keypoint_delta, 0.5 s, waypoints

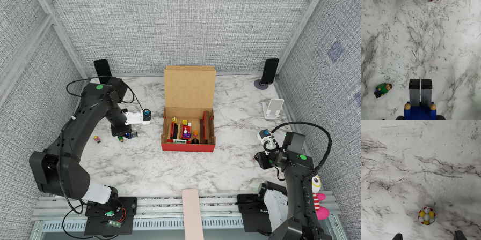R 345 786 330, -14 86 48, 96 0 28, 40. L -207 671 381, 15 99 1, 23 -2 -97, 25. Camera 856, 0 84 55, 100 0 0

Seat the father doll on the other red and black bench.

R500500500495500499504500501 L633539573493501503516499485
